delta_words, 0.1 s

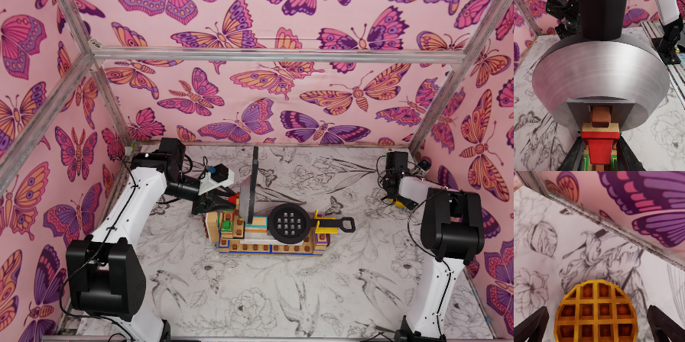R 531 833 609, 61 69 39, 54 0 -84, 93. L -57 632 427, 88 48 3, -2 9 -100, 31. Camera 879, 1 77 64, 100 -1 0

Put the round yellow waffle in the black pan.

R left 3 down 18 away 1 tipnear 1 ccw 1 tipleft 1 open 1 L right 3 away 2 tipaway 0 close 2
